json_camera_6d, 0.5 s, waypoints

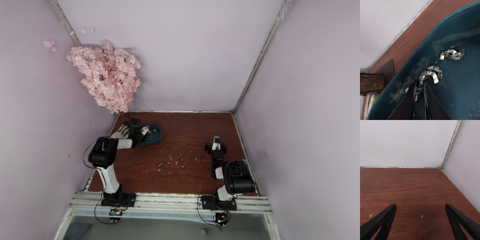R 255 164 921, 16 -60 78, 99 6 -16, 93. L -303 100 1074, 13 -22 97, 74 67 5, 18. Camera 930, -1 -63 -77
{"right": {"position": [0.255, 0.164, 0.921], "rotation": [-0.050, -0.795, -0.604, 0.985, 0.060, -0.160], "gripper": 0.093}, "left": {"position": [-0.303, 0.100, 1.074], "rotation": [0.657, -0.712, -0.247, 0.742, 0.668, 0.050], "gripper": 0.018}}

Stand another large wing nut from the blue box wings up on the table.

{"right": {"position": [0.255, 0.164, 0.921], "rotation": [-0.050, -0.795, -0.605, 0.985, 0.060, -0.160], "gripper": 0.093}, "left": {"position": [-0.301, 0.101, 1.090], "rotation": [0.658, -0.711, -0.250, 0.742, 0.668, 0.052], "gripper": 0.018}}
